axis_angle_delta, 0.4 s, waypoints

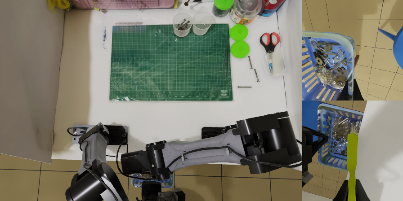R -80 15 32, -12 3 -99, 97 23 -11, 13. L -181 41 -69, 31 0 -95, -95 0 -31, 3. Camera -13 -8 844, 16 7 -98, 2 -100 -6

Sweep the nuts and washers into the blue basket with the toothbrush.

right position: 0.0 0.4 0.3; rotation: 0.61 0.59 -0.53 0.9; gripper: 0.0
left position: 0.0 0.0 0.0; rotation: -0.83 -0.01 0.55 0.5; gripper: 0.0
